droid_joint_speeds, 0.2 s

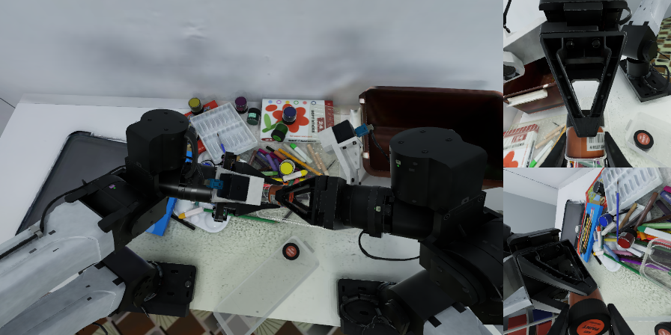R joints 30 42 30 -27 -40 46, 150 -28 185, 20 85 -49, 17 -52 -84, 35. L joints -28 58 23 3 59 44, 155 -5 178, -1 -96 -27, -96 9 -27, 32. Camera 50 2 557, 36 8 -93, 8 -100 -5

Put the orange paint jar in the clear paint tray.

[0.00, 0.00, 0.00, 0.00, 0.00, 0.00, 0.72, 0.00, 0.01, 0.03, -0.06, 0.00, 0.05, 0.47]
